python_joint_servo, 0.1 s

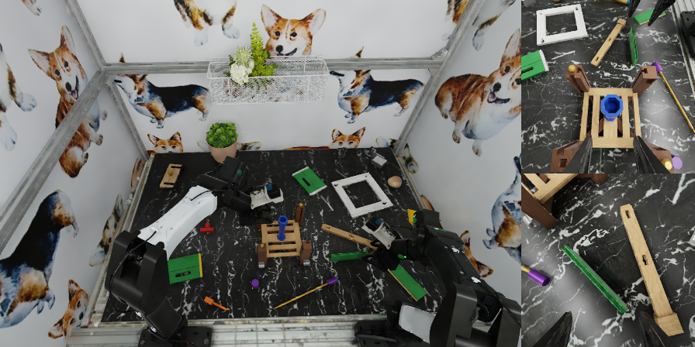R joints -22 67 36 -49 -37 -64, 216 -282 84, 34 51 -79, 74 -67 -11, 65. L joints -26 94 77 -45 40 51, 294 33 191, 2 -73 -69, -100 -3 0, 39. Camera -130 61 891, 64 -1 -76, -3 -100 -1
right.servo_j([-0.382, 1.171, 0.625, -0.860, -0.648, -1.121])
right.gripper.move(0.065)
left.servo_j([-0.458, 1.645, 1.345, -0.789, 0.695, 0.884])
left.gripper.move(0.039)

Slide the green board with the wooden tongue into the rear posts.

right.servo_j([-0.382, 1.198, 0.706, -0.973, -0.405, -1.030])
left.servo_j([-0.460, 1.655, 1.347, -0.791, 0.694, 0.882])
left.gripper.move(0.038)
